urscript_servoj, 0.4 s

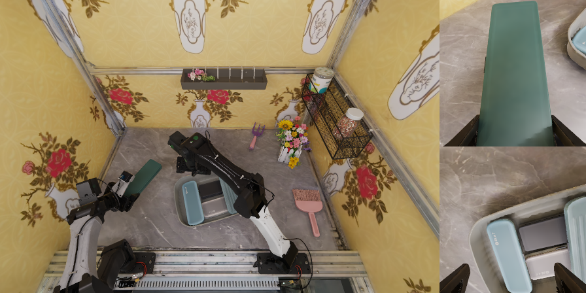R joints 51 133 143 -87 8 52, 324 55 172, 24 8 -97, -2 -100 -9, 89. L joints 24 47 34 -38 30 47, 243 325 139, 70 -22 -68, -46 -86 -19, 69. Camera -133 -59 885, 64 1 -77, 0 -100 0
servoj([0.8833, 2.3259, 2.4881, -1.5163, 0.1372, 0.9000]) # right
rq_move(2) # right
servoj([0.4244, 0.8158, 0.5898, -0.6658, 0.5195, 0.8189]) # left
rq_move(60) # left

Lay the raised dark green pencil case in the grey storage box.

servoj([0.7915, 2.2447, 2.4785, -1.4910, 0.2062, 1.2791]) # right
rq_move(0) # right
servoj([-0.5109, 0.8251, 0.5301, -0.4173, -0.2189, 0.1672]) # left
rq_move(105) # left
